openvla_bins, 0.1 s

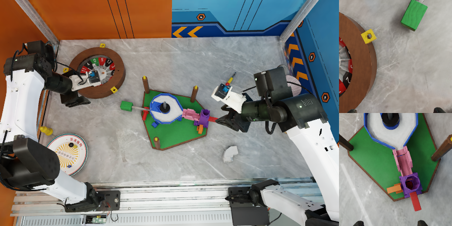R 171 5 644, -55 9 83, 45 -80 38, 46. L -306 -72 730, 30 16 94, 27 93 -24, 66. Camera 837, 0 -36 -93

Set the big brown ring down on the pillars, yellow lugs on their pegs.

140 132 120 141 116 140 127 125 120 143 122 115 146 182
